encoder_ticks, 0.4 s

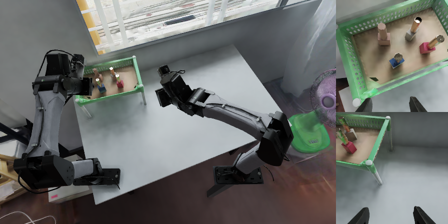R joints 53 87 73 -25 18 18, 305 10 234, 68 39 -62, 46 -88 -5, 56. L joints 6 71 76 -59 7 10, 317 323 257, 58 -6 -81, -12 -99 0, 47. Camera -175 -8 937, 47 0 -88, -2 -100 -1
2648,3035,2875,1760,2256,2248,56,2111,2861,2914,1379,2133,2162,47

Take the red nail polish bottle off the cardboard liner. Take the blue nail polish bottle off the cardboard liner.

2701,3159,2929,1937,2296,2201,51,2097,2855,2876,1449,2143,2153,46
